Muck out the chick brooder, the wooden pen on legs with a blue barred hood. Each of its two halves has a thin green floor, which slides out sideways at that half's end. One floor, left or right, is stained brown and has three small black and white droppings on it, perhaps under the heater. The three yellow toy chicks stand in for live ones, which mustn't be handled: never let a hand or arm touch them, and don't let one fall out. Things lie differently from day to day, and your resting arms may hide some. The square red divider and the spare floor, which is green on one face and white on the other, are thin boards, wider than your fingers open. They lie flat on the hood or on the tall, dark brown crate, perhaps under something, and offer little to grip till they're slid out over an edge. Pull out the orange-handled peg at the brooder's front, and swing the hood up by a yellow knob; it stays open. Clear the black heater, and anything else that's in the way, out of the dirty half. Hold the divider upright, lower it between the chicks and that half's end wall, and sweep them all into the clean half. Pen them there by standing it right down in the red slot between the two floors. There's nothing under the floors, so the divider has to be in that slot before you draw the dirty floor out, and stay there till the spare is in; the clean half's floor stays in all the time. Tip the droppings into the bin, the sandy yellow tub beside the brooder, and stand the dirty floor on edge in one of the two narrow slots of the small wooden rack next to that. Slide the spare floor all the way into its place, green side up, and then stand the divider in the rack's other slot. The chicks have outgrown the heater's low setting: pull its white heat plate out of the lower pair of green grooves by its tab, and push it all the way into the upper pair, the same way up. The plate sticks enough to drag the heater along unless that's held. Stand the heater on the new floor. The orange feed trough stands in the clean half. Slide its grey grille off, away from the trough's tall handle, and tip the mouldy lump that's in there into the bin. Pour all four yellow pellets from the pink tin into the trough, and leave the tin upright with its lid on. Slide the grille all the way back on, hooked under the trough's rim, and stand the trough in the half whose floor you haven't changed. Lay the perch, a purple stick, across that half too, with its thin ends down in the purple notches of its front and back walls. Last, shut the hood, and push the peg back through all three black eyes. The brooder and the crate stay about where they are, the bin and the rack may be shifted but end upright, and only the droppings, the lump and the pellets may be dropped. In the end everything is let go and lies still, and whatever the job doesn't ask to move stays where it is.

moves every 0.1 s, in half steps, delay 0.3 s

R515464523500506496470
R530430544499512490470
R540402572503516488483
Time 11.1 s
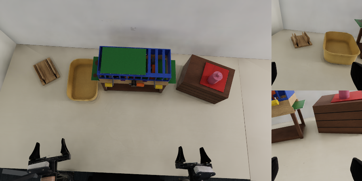C574 R571709244496529596597525497100 L416704251484522596599498517099

R547392590507516484500
R545412592507514486500
R541432586507512486500
R538446580505510488500
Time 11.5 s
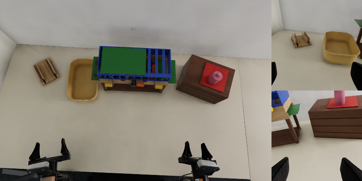C574 R574700251502532595597522491071 L416704251484522596599498517099

R538456580503508486500
R541462582503508486500
R541468584503508486500
R543476584505508488500
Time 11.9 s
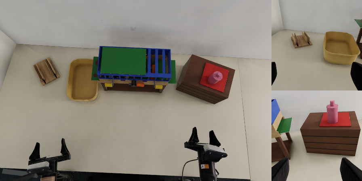C574 R581690266510531594597517484070 L416704251484522596599498517099

R545482586505508488500
R547486584505508490500
R547492584503508490500
R547500584501506490500
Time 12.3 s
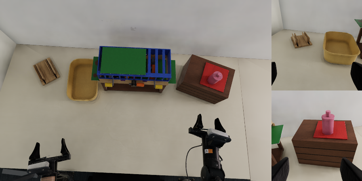C574 R586688277515531594597511481070 L416704251484522596599498517099

R545502582503504488500
R545510582505504490500
R542516580505502490500
R540516574506502492500
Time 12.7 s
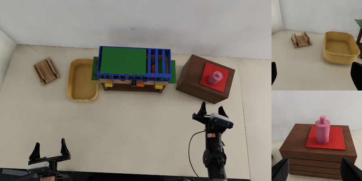C574 R592690290520533592597507477070 L416704251484522596599498517099

R531508554504502494500
R524508545504500496500
R520510539
R518510537506498498500
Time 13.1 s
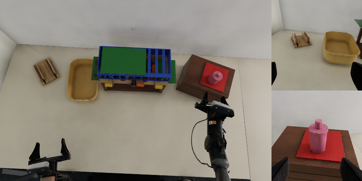C574 R598695302522532592597503476070 L416704251484522596599498517099

R516508533506498498500
R516504529506498498500
R513500525
R513498521
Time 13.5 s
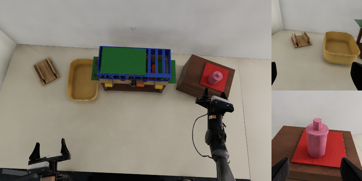C574 R600698308521532592597503476070 L416704251484522596599498517099

R513498521
R513500521
R513500519
R511496515
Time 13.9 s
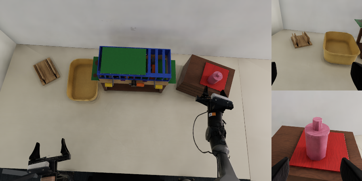C574 R601700311521532592597502477070 L416704251484522596599498517099

R509492512
R508490508
R508488508
R508490508
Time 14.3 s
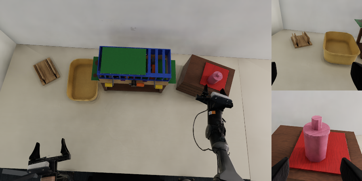C574 R602702313521532592597502477070 L416704251484522596599498517099

R508490506
R506492504
R502494504
R500498502
hold
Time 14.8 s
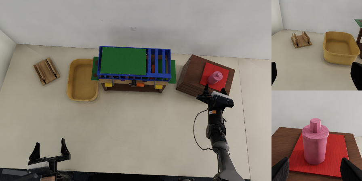C574 R603701313521531593597502477070 L416704251484522596599498517099

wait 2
R505508522
R508514538
R508516546
R504512536
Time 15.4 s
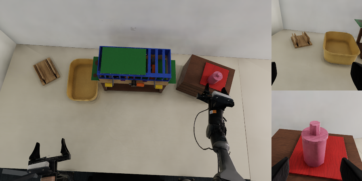C574 R603701314521530593597502477070 L416704251484522596599498517099

R502508532
R502506528
R501504526
R501504520
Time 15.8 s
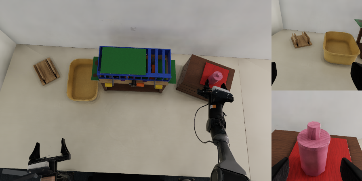C574 R605704320521531593597502477070 L416704251484522596599498517099

R499504518
R499504518
R499504518
R499506516
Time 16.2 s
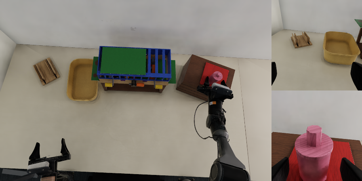C574 R606704324521530593597502477070 L416704251484522596599498517099

R499504510
R496504504
R496504500
R496504500
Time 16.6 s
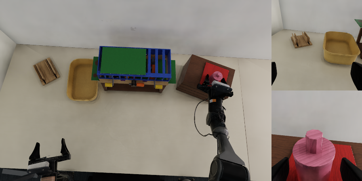C574 R606705327521529593597502477070 L416704251484522596599498517099

R496504500
R494504500
R496504500
R498504500
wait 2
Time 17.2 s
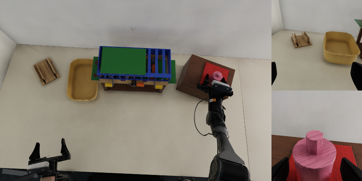C574 R606705327521529593597502477070 L416704251484522596599498517099

hold
hold
R500500500500500498460
R500500500500498498460
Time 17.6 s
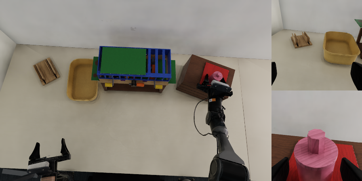C574 R606705327521530593597502477070 L416704251484522596599498517099

R500500500500498500460
R500500500500500500460
R502500498500500500460
R502500498500500500460
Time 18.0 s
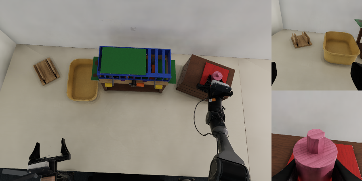C574 R606705327521530593597502477044 L416704251484522596599498517099

R500464498
R500430498
R500436498
R502446498
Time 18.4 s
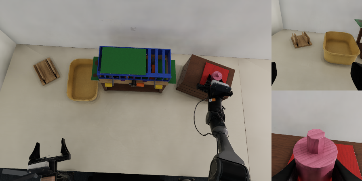C574 R606705327521531593597502478044 L416704251484522596599498517099

R485476475506498500490
R465494450504496500490
R452502432504494500490
R457496448506494498490
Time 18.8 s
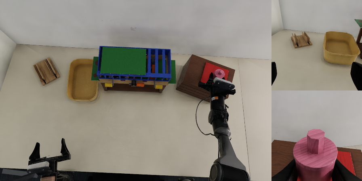C574 R606699327521532593597502478044 L416704251484522596599498517099

R451494453508492498490
R445494451508492498490
R437498443508492500490
R451494455506494500490
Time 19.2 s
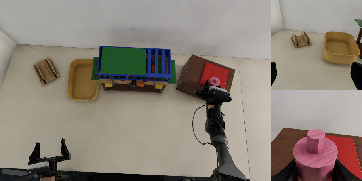C574 R599702318518534593598502481044 L416704251484522596599498517099

R448496461508494500490
R440500463508492500490
R432506458508490500490
R446502467506492500490
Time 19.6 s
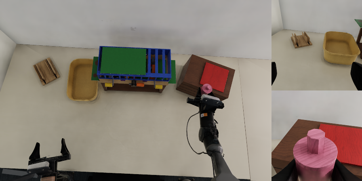C574 R590704310513534593599502485044 L416704251484522596599498517099

R444502473506492498490
R437506475508492498490
R426510474508492498490
R443506479506494498490
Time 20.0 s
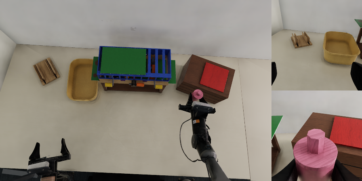C574 R579708304507534594600503491044 L416704251484522596599498517099

R445510485506494498490
R439516489504492498490
R425522490504490498490
R441518491502492498490
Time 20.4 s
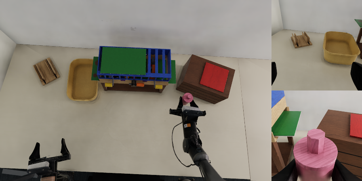C574 R569710301503532595600503496044 L416704251484522596599498517099

R443518489502494498490
R439522489504494500490
R427526490504492500490
R443518491504494498490
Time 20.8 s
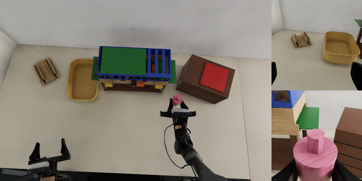C574 R557713300497531595600503503044 L416704251484522596599498517099

R444514493504492498490
R436514495504492500490
R424516496506490500490
R440510497506492500490
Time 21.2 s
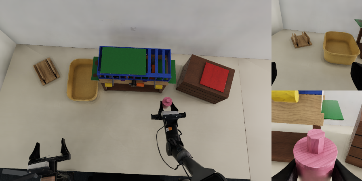C574 R545719298491532594600502509044 L416704251484522596599498517099

R442510497506494500490
R436512497506492500490
R424514496506492502490
R440510497506494500490
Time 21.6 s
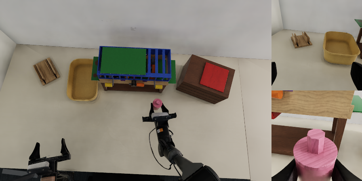C574 R535722297486532594599502514044 L416704251484522596599498517099

R440510497506492500490
R436512497504492500490
R426516496504490500490
R440510495504492500490
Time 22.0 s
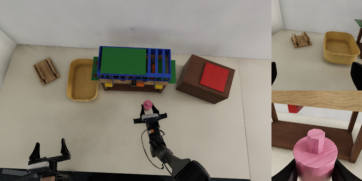C574 R522727296480532593598502520044 L416704251484522596599498517099

R438512495506492500490
R434514496506492500490
R428516496506492502490
R440510495504492500490
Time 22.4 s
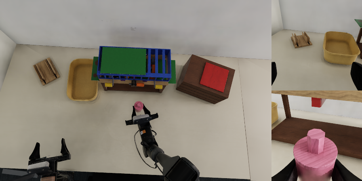C574 R512730295475532591597503526044 L416704251484522596599498517099

R448508497504494500490
R454506497504494500490
R460508498
R466508496502496500490
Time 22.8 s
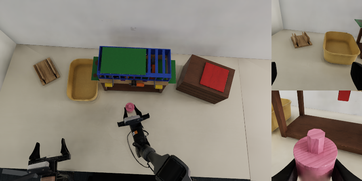C574 R501734295470532590595503531044 L416704251484522596599498517099

R472506496
R478504497502496500490
R480504497
R482504497
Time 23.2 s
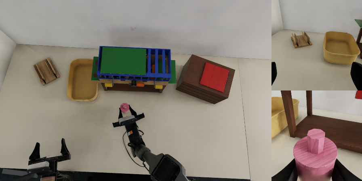C574 R494736295468531589594503533044 L416704251484522596599498517099

R482502497
R482502497502498498490
R486502499
R492500498
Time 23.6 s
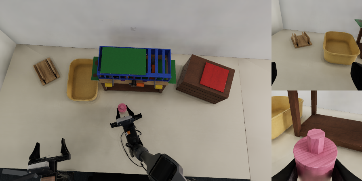C574 R491737294466530589594503535044 L416704251484522596599498517099

hold
hold
hold
hold
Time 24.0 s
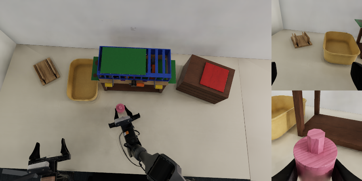C574 R489738294466530589594503535044 L416704251484522596599498517099

R498508498
R498516500
R500522500
R500518500
R498510502
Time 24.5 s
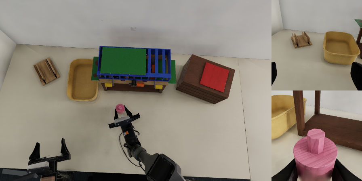C574 R489738294466531589594502535044 L416704251484522596599498517099

R496504502504498504490
R496504502506498506490
R496506502506498504490
R496500502504498504490
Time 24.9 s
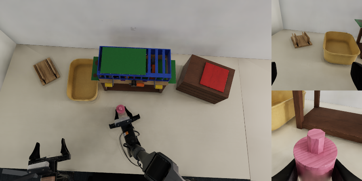C574 R490743294467533588594501535044 L416704251484522596599498517099

hold
hold
hold
hold
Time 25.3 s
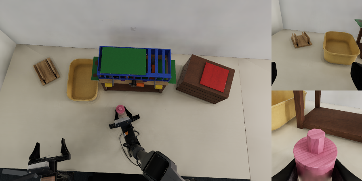C574 R489744294466531589593501536044 L416704251484522596599498517099

hold
hold
hold
hold
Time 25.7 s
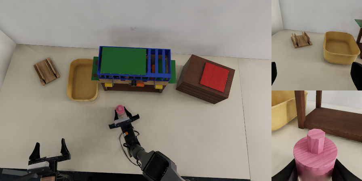C574 R489744294465531588593502536044 L416704251484522596599498517099

hold
R502500500502502500527
R502500500500502500527
R502500500500500500523
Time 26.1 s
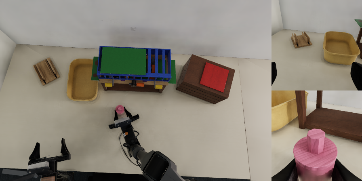C574 R488744294465530588593502537044 L416704251484522596599498517099

R502502500500500500505
hold
hold
hold
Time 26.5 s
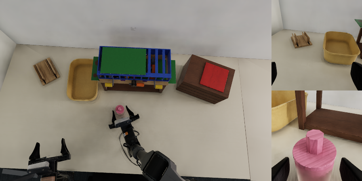C574 R489744294465530589593502536069 L416704251484522596599498517099

R509490481
R514480463
R519470449
R519458445
R514466465
R509478483
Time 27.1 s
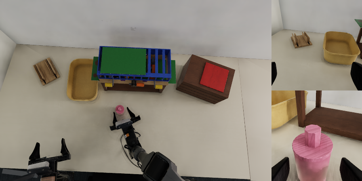C574 R490743291465531588593501537070 L416704251484522596599498517099

R498450470499492512490
R489414447495482522490
R480396429492472529495
R468400422488466531500
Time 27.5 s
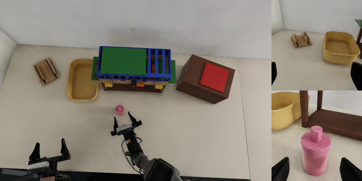C574 R492738284464530588593502537065 L416704251484522596599498517099

R458420428484462529500
R450436435481462527500
R439448443479462525500
R433456450477462521500
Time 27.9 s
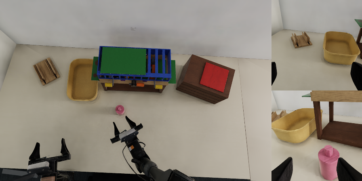C574 R489722275448525582586518549060 L416704251484522596599498517099

R424454474473462516500
R414446499472462510500
R436436546480478497500
R464432582487492485500
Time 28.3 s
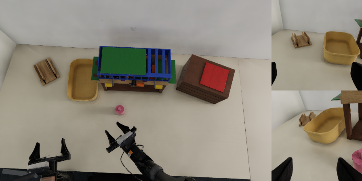C574 R479714267429525566570536562060 L416704251484522596599498517099

R502430606495506474500
R526430615496516472500
R548428608498520472500
R560426603500522472500
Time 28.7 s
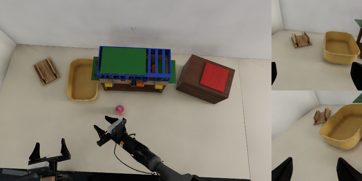C574 R468704277423533555564543564060 L416704251484522596599498517099

R573422594500522472500
R581418588499524474500
R592418577499526474500
R600416571499526476500
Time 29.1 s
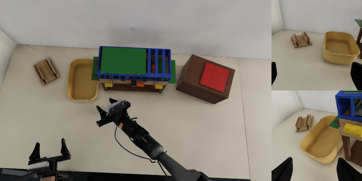C574 R474694293433543561575534557060 L416704251484522596599498517099

R610418562499530478500
R615418556499532478500
R607432548501532482500
R597444545501532486500
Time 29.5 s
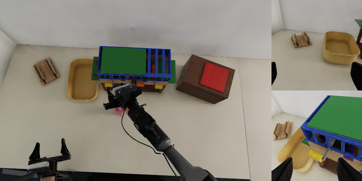C574 R487682307449551569586525546060 L416704251484522596599498517099

R586458543501532488500
R560474529499522490500
R546498544497522490500
R539514560497524490500
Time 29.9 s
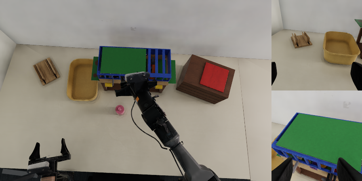C574 R503671315465554577594516531060 L416704251484522596599498517099

R542520570497526490500
R537516550496520492500
R526518541498516494500
R518518533498512496500
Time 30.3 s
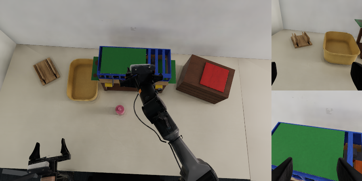C574 R509670325478555581598512518060 L416704251484522596599498517099

R514520533498512496500
R516520529498510496500
R515516523498510496500
R515510519498508496500
